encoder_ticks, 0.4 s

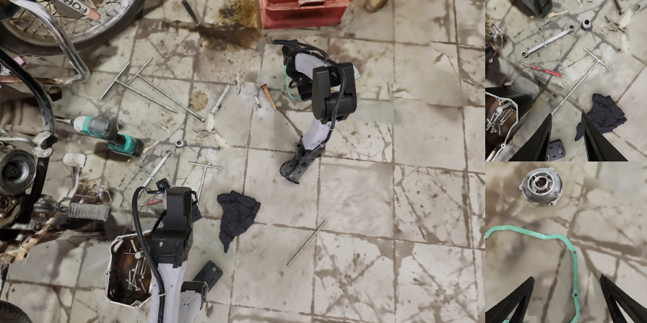R joints -39 99 56 -49 35 92, 158 -558 45, -36 -43 -83, -77 64 0, 90. L joints -51 75 71 -66 -12 -28, 204 114 190, 38 -12 -92, -36 -93 -2, 39. Camera 45 11 964, 14 -16 -98, -77 -64 0
1610,3170,2688,1488,2443,3095,90,1462,2905,2853,1296,1910,1732,39

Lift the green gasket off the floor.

1618,3174,2662,1497,2460,3113,92,1459,2889,2864,1287,1894,1706,40
